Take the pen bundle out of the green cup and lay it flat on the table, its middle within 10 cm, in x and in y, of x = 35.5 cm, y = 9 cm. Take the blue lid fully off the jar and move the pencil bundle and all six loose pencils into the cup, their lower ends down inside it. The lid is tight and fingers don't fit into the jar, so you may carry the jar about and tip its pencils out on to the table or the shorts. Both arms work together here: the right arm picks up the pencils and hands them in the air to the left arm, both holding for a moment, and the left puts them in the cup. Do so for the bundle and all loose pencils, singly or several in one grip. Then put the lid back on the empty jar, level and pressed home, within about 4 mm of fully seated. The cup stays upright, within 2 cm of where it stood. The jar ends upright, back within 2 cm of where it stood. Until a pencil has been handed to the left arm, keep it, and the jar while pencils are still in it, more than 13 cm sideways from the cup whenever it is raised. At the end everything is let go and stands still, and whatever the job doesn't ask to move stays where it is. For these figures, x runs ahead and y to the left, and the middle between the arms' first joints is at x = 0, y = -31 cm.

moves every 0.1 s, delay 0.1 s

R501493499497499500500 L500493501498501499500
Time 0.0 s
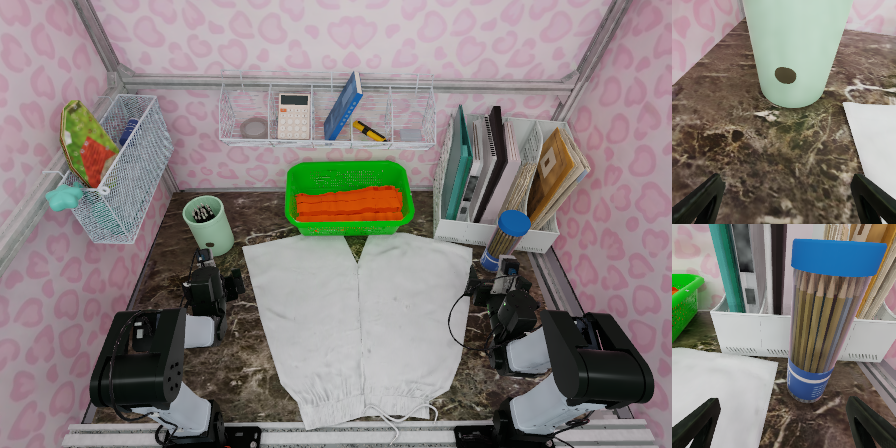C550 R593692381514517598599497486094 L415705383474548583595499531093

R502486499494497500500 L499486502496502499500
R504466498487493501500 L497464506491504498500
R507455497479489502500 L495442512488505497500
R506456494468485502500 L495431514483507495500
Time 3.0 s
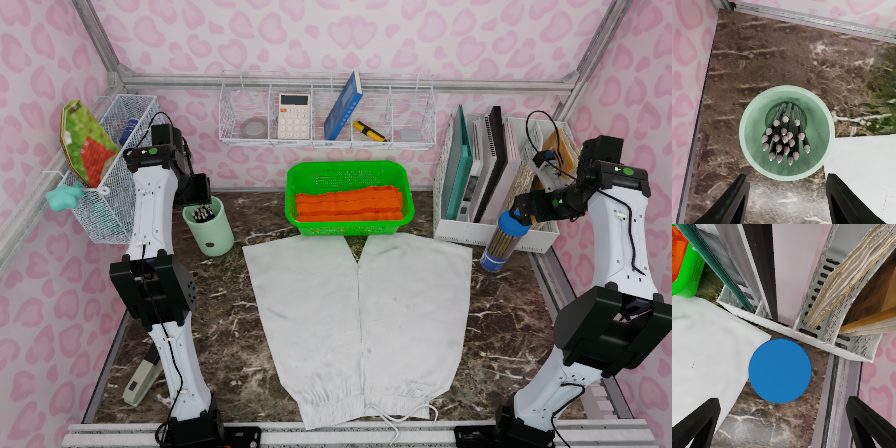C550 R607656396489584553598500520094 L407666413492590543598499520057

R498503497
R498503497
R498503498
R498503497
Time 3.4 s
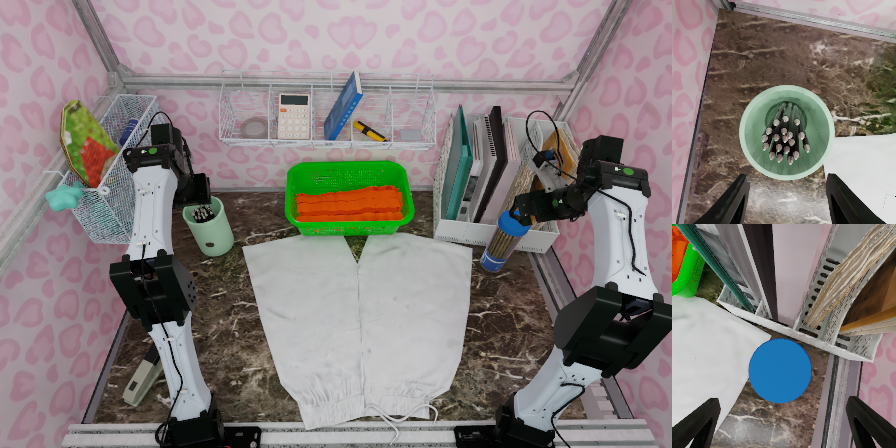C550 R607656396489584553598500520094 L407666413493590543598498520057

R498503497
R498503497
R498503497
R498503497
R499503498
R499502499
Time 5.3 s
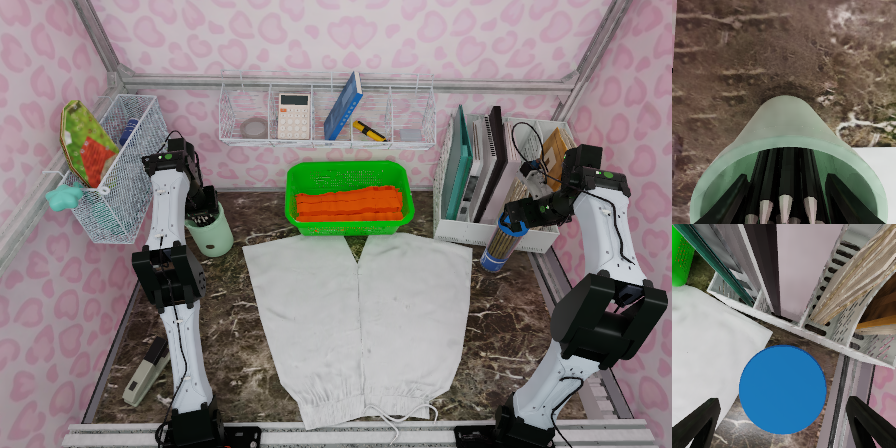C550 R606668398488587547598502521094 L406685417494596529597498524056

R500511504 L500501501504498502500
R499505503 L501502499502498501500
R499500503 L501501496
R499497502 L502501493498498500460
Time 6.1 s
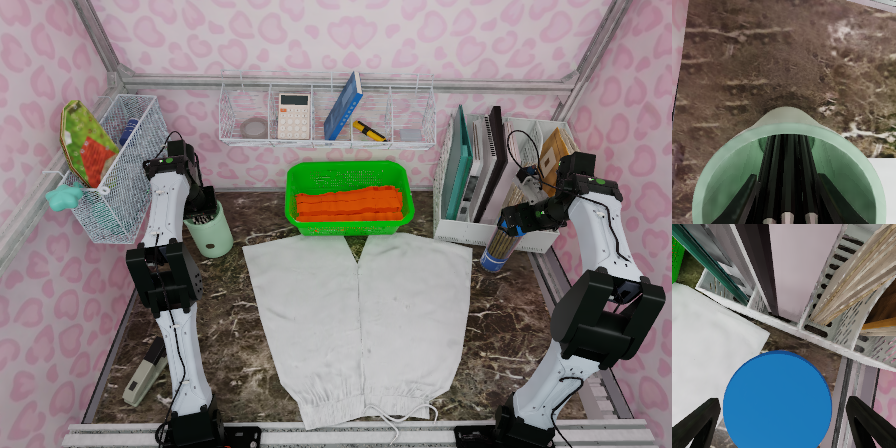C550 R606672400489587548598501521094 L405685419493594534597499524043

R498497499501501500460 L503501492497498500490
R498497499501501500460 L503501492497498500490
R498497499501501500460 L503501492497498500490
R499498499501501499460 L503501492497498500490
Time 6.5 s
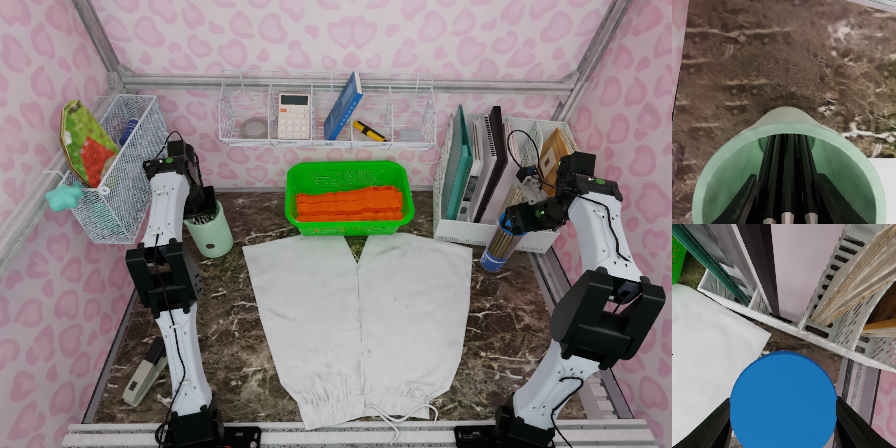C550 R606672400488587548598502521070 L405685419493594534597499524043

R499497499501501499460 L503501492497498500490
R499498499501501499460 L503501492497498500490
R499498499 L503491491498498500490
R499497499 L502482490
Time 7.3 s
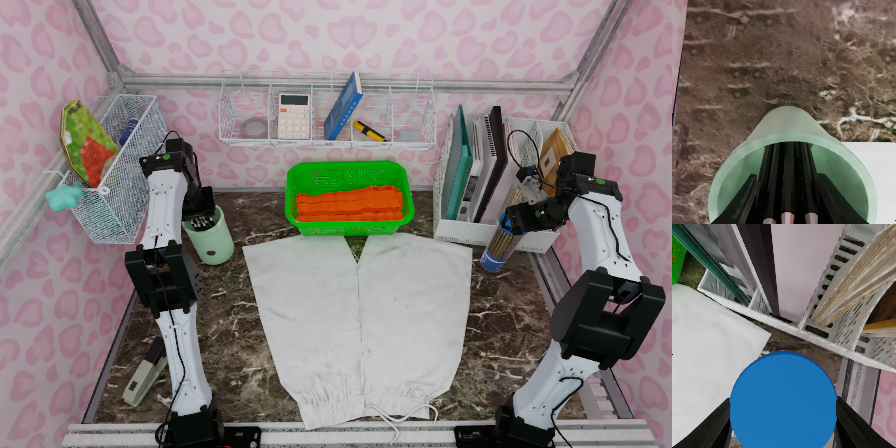C550 R606672400488587548598502521070 L406681414494596528596499526043

R499482499 L501408483520500504490
R499477500 L500405483523500505490
R498474503503501499490 L500411482524500505490
R498473504504500499490 L500419483523500505490
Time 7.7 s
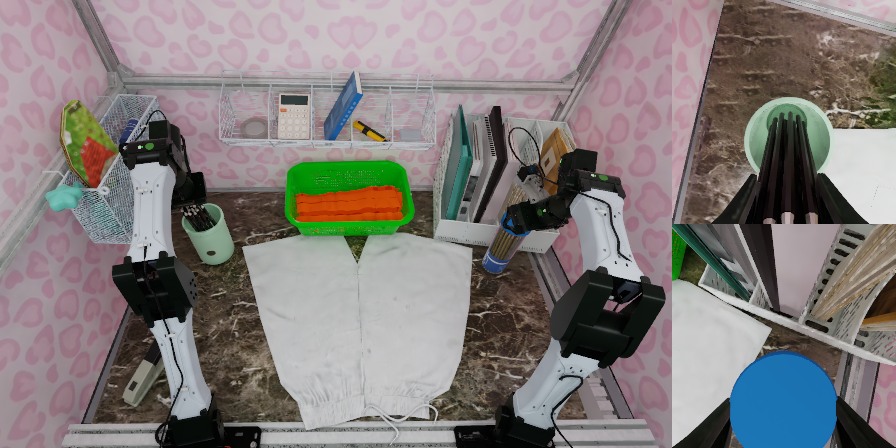C550 R606669398489588545598502521070 L407657407491590543597497526043

R498479504504500500490 L500426485524500505490
R497486504504500500490 L499427488527500506490
R497490503503500500490 L503436477529503506490
R497491504504500500490 L507439468533505507490
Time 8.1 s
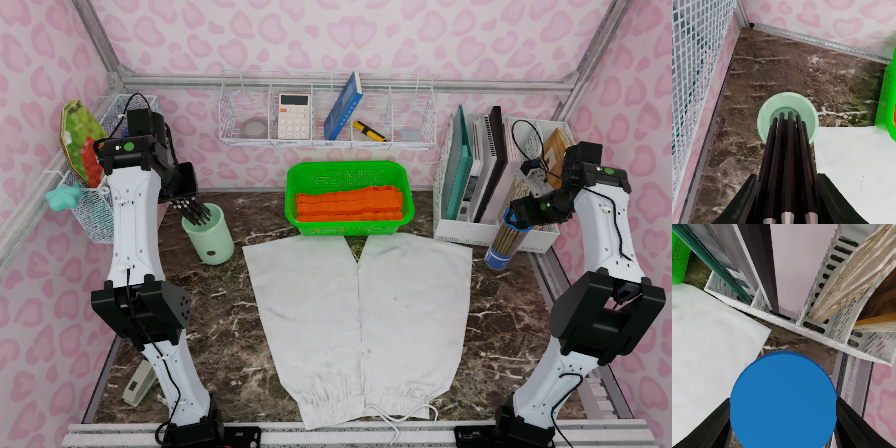C550 R606666398489589545598502521070 L409643398489583554597496525043

R498490505504500500490 L512457456534509507490
R498489506505500500490 L517467453535513508490
R498489506505500500490 L516490461535513509490
R498488506505500500490 L515505472535512509490
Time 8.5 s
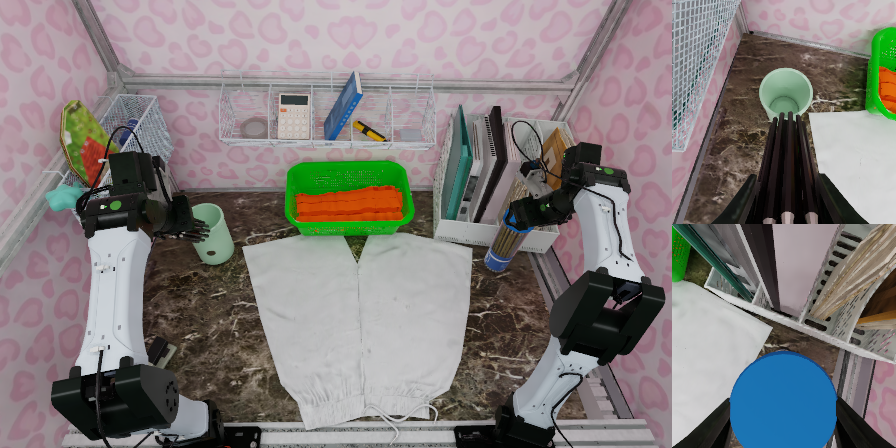C550 R606667398489589544598502521070 L415645374491572568598495518043

R498488506505500499490 L509521489534508509490
R498488506506500499490 L505526501534505509490
R498488507506500499490 L500526512535501509490
R498487507506500499490 L497524517536499509490
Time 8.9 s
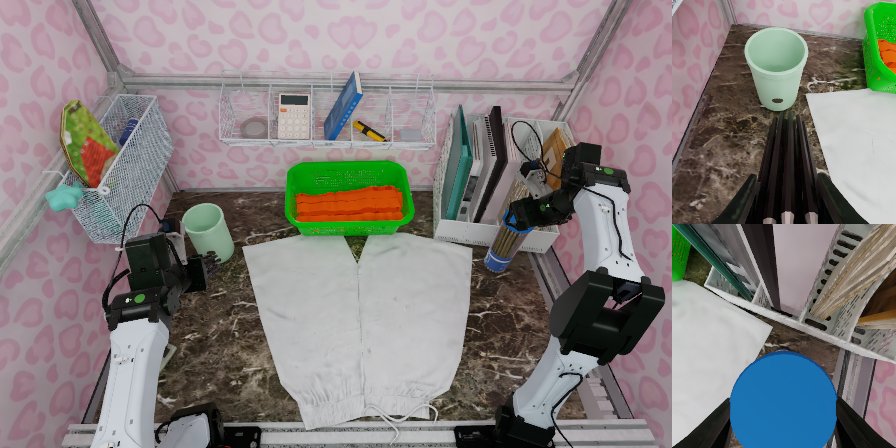C550 R606667398489589544598502521070 L418671363492563577599495514043

R498488507506500499490 L495511520535497509490
R498488507506500499490 L494499522535496508490
R498487507506500499490 L494477523533497507490
R498487507506500499490 L493466523531497507490
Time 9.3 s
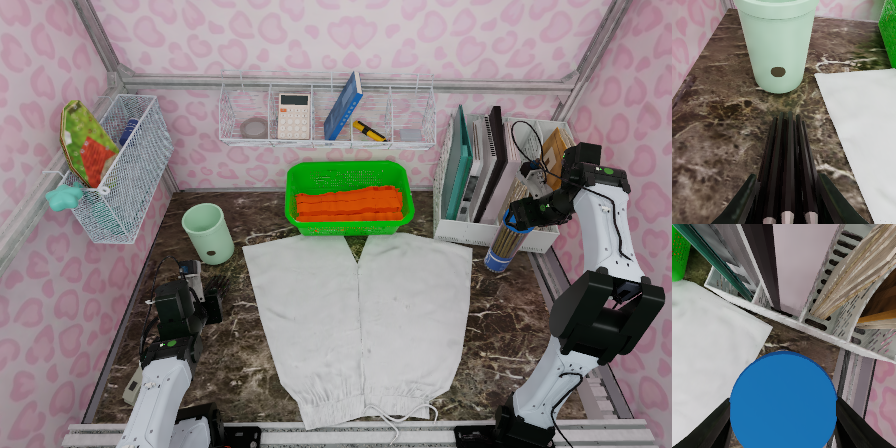C550 R606667398489589544598502521070 L418690363489553584599497515043

R498488507506500499490 L494462520525498505490
R498487507506500499490 L496461517521499505490
R498488507506500500490 L497461515519499504490
R498488507506500500490 L498464513517499504490
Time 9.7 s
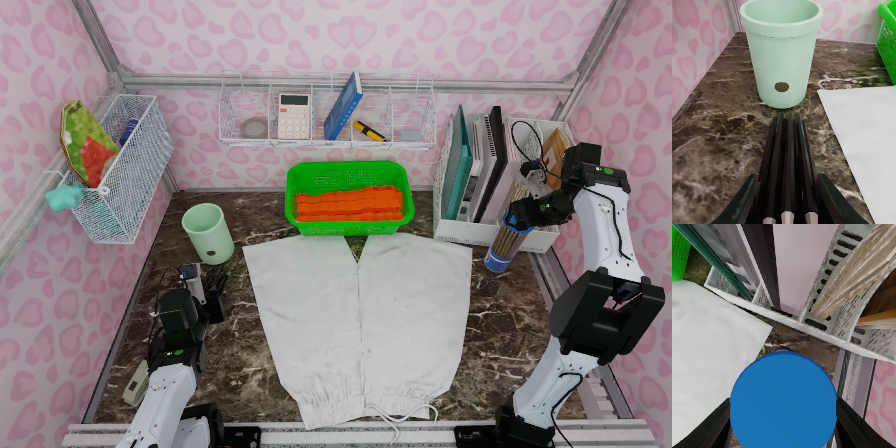C550 R606667398489589544598502521070 L417689365486545588599498516043

R498487507506500499490 L498467511515500503490
R498487507506500499490 L498470510514500503490
R498487507506500499490 L498470510513500503490
R498488507506500499490 L499470510513500503490
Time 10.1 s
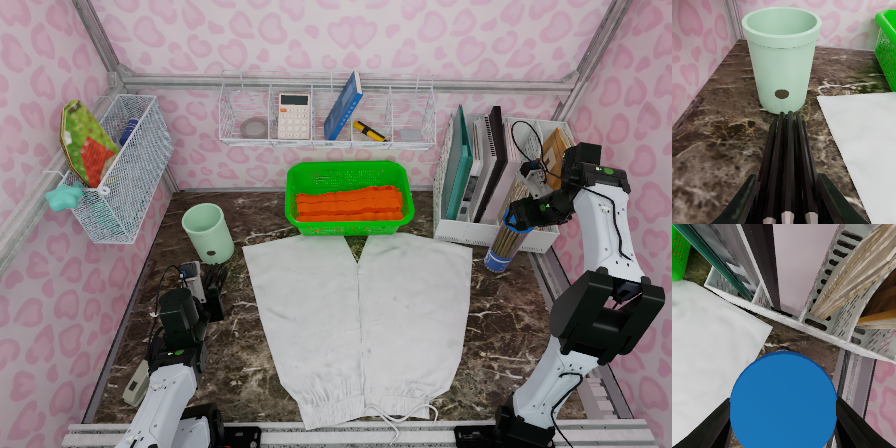C550 R606667398489589544598502521070 L417688365486543589599498516043

R498487507506500499490 L498470510513500503490
R499488507506500500490 L498470510513500503490
R500488507506501500490 L498470510513500503490
R500488507506501499490 L498470510513500503490
R500488506506501499490 L498470510513500503490
R500488506506501499490 L498470510513500503490
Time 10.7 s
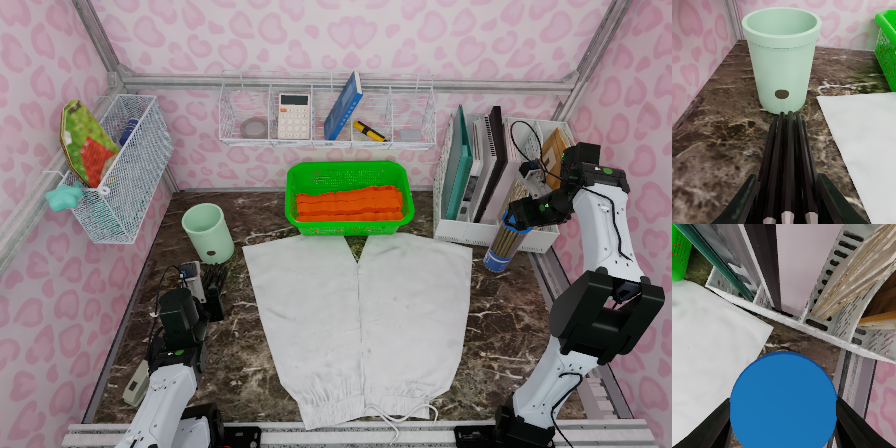C550 R606667398489589544598502521070 L417688365486543589599498516043

R500488506506500499490 L498471509513500503490
R500488506505500500490 L498474508511500502490
R500488506505500500490 L499478507509500502490
R500488506506500500490 L499482506508500502490
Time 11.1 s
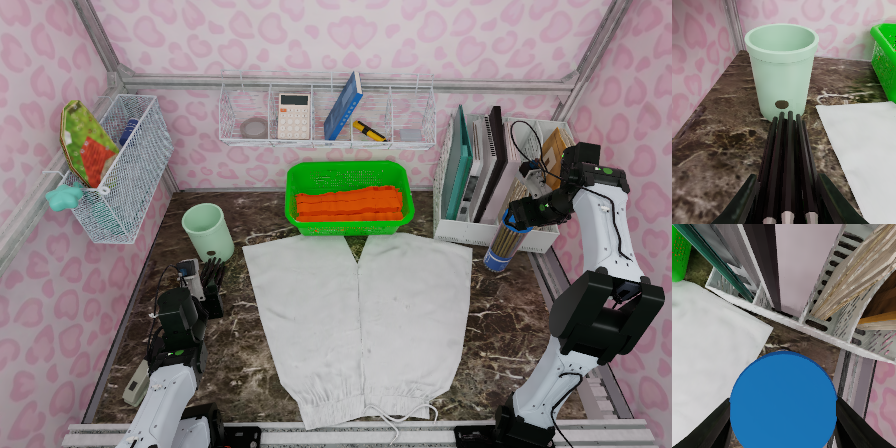C550 R606666398489589544598502521070 L417686366486539591599498516043

R499489505505500500490 L499482505508500502490
R499490505505500500490 L499483505507500502490
R499490505505500500490 L499484505507500502490
R499490505505500500490 L499485504506500502490
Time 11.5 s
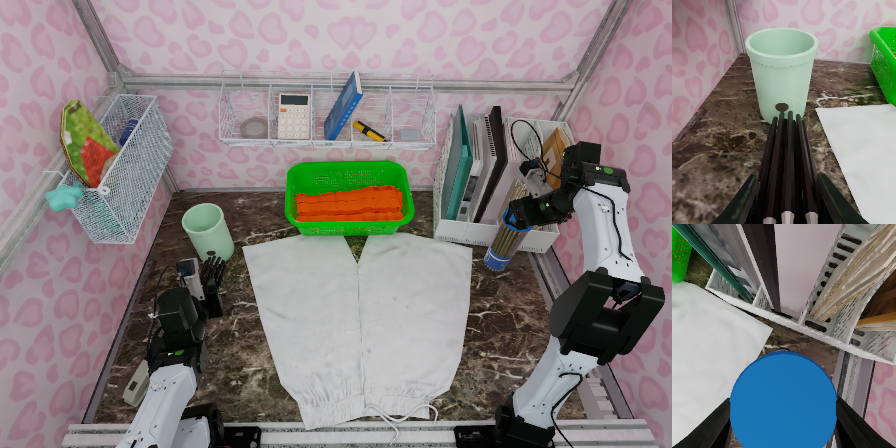C550 R606666398489589545598502521070 L417685367485538591599498516043

R499490505505500500490 L499485504506500502490
R499490505505500500490 L499485504506500501490
R499490505505500500490 L499485504506500501490
R499491504504500500490 L499485504506500502490
R499492502503500500490 L500485504506500502490
R498493501 L499485504506500501490
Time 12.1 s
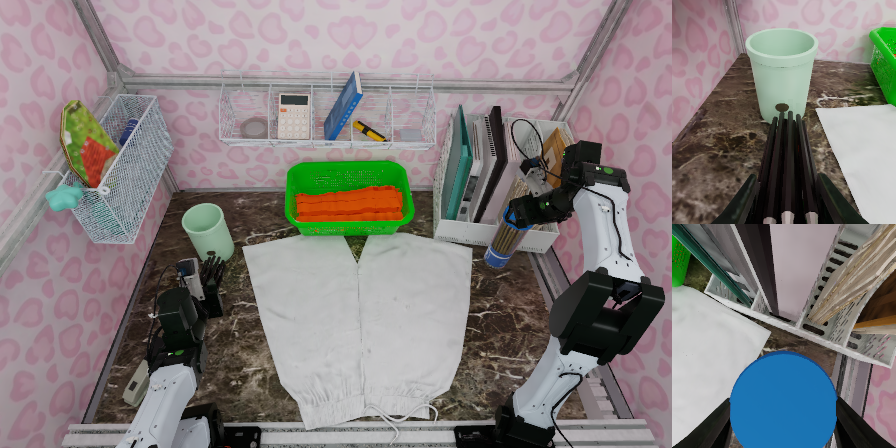C550 R606666399489588546598501520070 L417685367485538591599498516043

R498493500 L499485504506500501490
R498493500 L499485504506500501490
R492489496 L501494503505501501490
R486485491 L502503501503501501490
R476481483 L504517498501501501490
R470478474 L506530496498502500490
R464482467501502500490 L507535495497502500490
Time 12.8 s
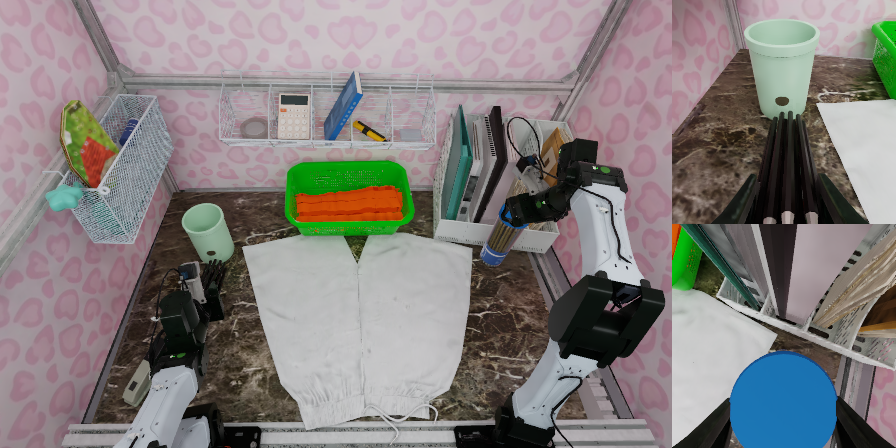C550 R600662397488587548597501522070 L418692365486541590599498516043

R462487465499504499490 L506532496498502500490
R460496463498506499490 L506536494495502500490
R459500465498507499490 L506544491491502499490
R460504465498508499490 L505546490489502498490
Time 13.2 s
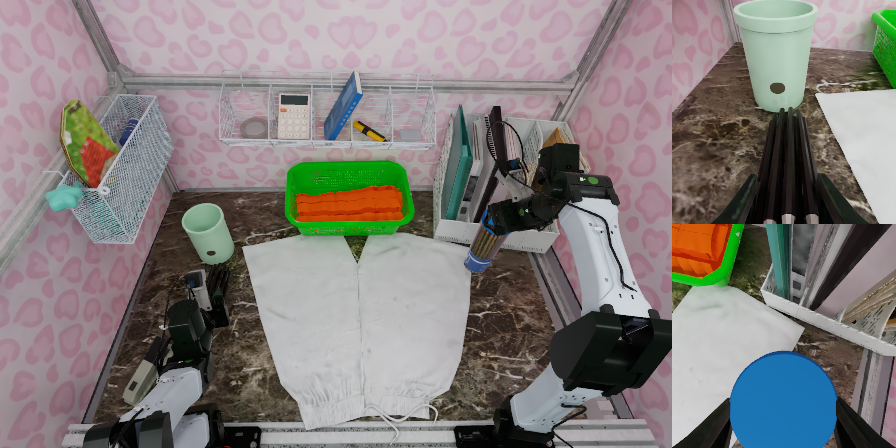C550 R584658386487587548597502523070 L419696366487537592599499515043

R462503468499509498490 L505549487486501498490
R463501470501510498490 L504548485484501498490
R464501471501511498490 L504548484483501498490
R465501471501512498490 L504542483484501498490
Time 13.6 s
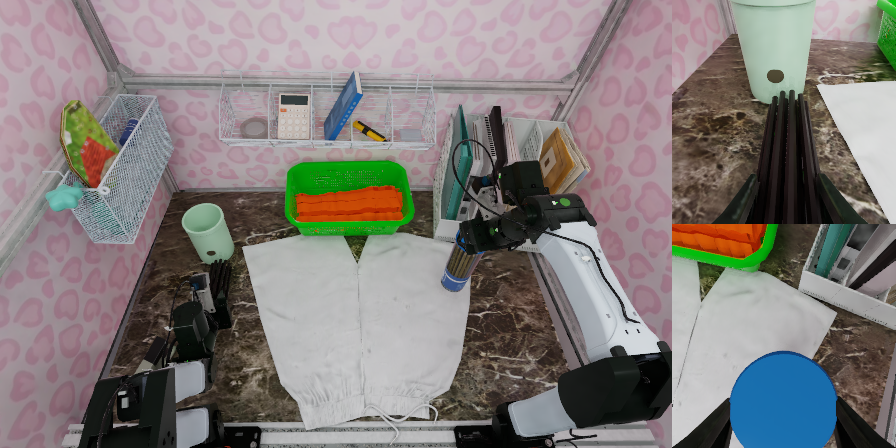C550 R566658374487587547598503522070 L419702367487539591599499515042

R466502472501512497490 L504537483485501498490
R467504471501513497490 L504529484488501499533
R469505471500513496490 L504527485489501499533
R470505470500514496490 L504527485489501499528
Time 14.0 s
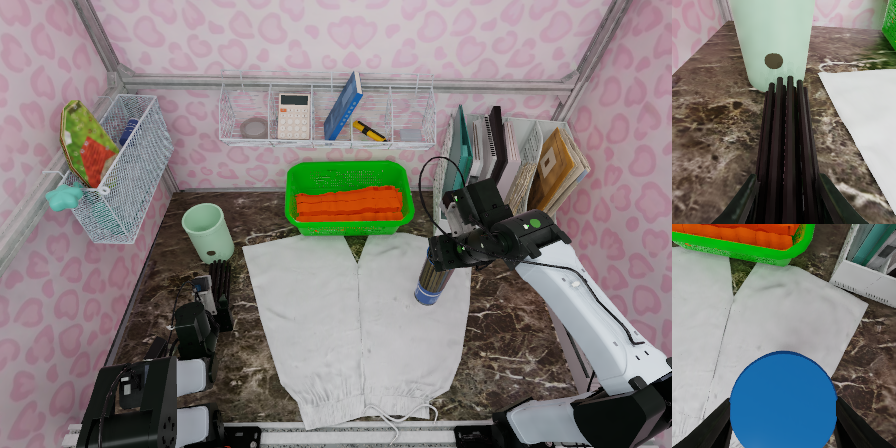C550 R549657364486587548598505520070 L419706365488545588599498515071

R471505470500514495490 L503519489492501499500
R473505472501515495490 L503506490494501499500
R475505476501515494490 L503495488495501499500
R486511487502514494490 L503475488495501500500
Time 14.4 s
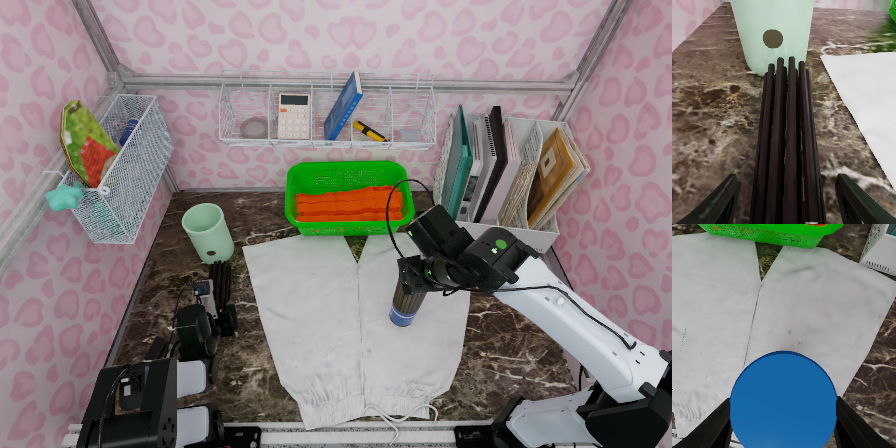C550 R533658351487588546598506516070 L420707363488548587599498515071

R496516496503513494490 L503462488494501500500
R507518503504511493490 L502457499487501499494
R512520507504509492490 L502463507479500497494
R512519508504507493490 L502472521471501496487
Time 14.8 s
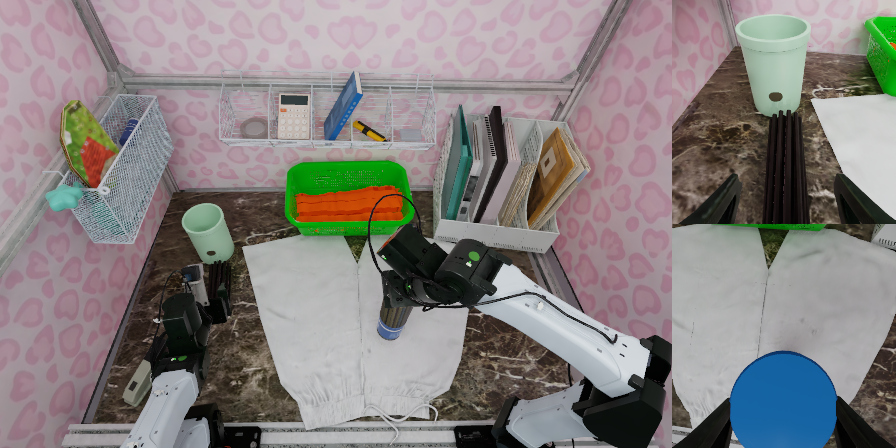C550 R530663348491589546599506509070 L419682367488541590599499514066

R509518508505505494490 L502479528467501496490
R509515508505504495490 L500484537465501496485
R509512508505504495490 L500486542465502496490
R509506508506503495490 L500492546465504496486
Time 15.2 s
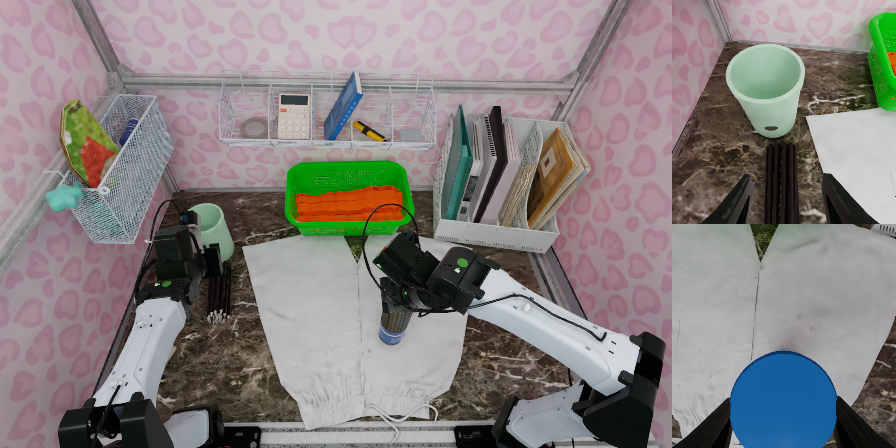C550 R530669348492589545600505508070 L419668385491564576599499513046

R510502508506503495490 L501502548464505497491
R511500507506503495490 L503513539465506497489
R511500506505503495490 L505518529467508497494
R512500505505503494490 L507520510472507497495
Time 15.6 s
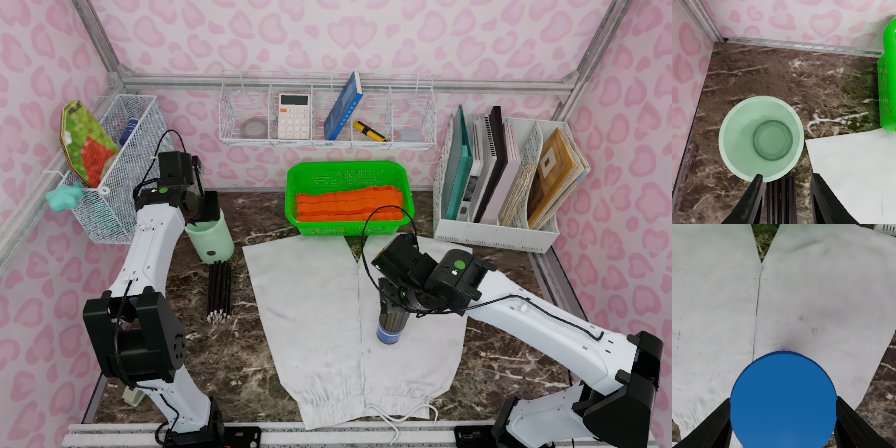C550 R529669349492589546600506508070 L416663408494581559599500511032

R513500505505503494490 L508517499478506497500
R513500505505503494490 L508518486482505497500
R513500505505503494490 L508516485486504498500
R513500505505503494490 L507515486490504498500
